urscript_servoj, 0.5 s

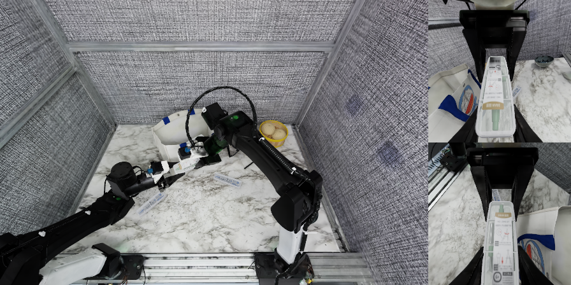R joints 35 109 112 -72 -33 -79, 299 13 258, -5 63 -78, 87 41 27, 43. L joints -22 70 27 37 41 20, 279 71 235, 44 -90 -8, -87 -40 -29, 40. Camera -58 -56 795, 64 0 -77, -1 -100 0
servoj([0.6056, 1.8984, 1.9617, -1.2522, -0.5826, -1.3872]) # right
rq_move(139) # right
servoj([-0.3819, 1.2169, 0.4698, 0.6398, 0.7225, 0.3563]) # left
rq_move(148) # left

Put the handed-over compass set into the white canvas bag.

servoj([0.6052, 1.8967, 1.9527, -1.2355, -0.5923, -1.3832]) # right
rq_move(77) # right
servoj([-0.3821, 1.2291, 0.4719, 0.6485, 0.7133, 0.3589]) # left
rq_move(255) # left
